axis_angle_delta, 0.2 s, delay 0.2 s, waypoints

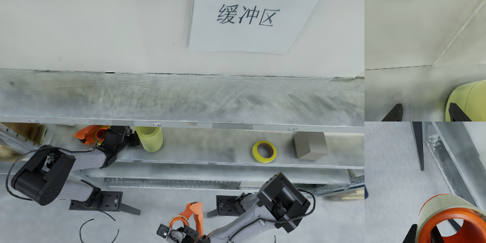R -116 -31 67, 24 49 -84, 91 -42 1, 17. L 316 184 40, 74 -28 -61, -18 -96 22, 56. Camera -80 -45 893, 48 0 -88, 3 -100 2

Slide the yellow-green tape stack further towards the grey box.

right position: 0.0 0.0 0.0; rotation: -0.45 -0.61 0.65 0.3; gripper: 0.0
left position: 0.2 -6.5 -0.6; rotation: 0.30 0.27 -0.91 1.2; gripper: 5.7
